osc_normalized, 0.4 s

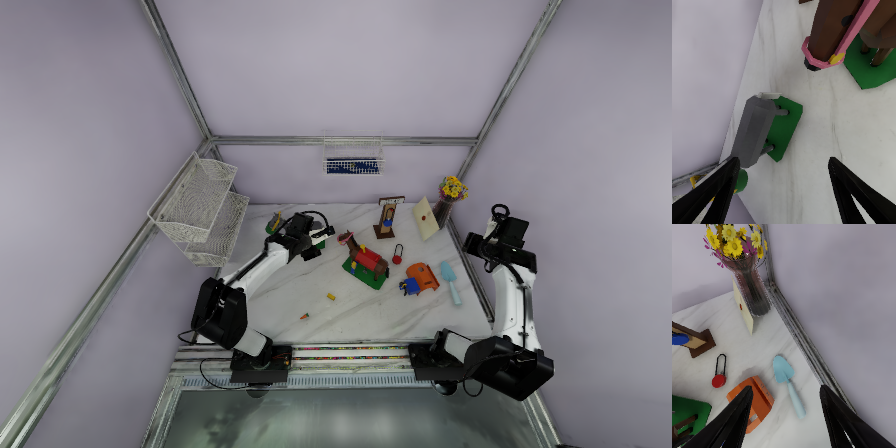R 291 -442 264, 63 -31 -71, -44 -90 0, 66. L 384 146 172, 62 -20 -76, -76 -37 -53, 90. Camera -125 63 892, 63 -2 -77, -1 -100 1

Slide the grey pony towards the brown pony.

[0.000, 0.000, 0.000, 0.000, 0.000, 0.000, -0.41, 0.233, 0.200, -0.042, 0.150, -0.162, -0.208, -0.91]
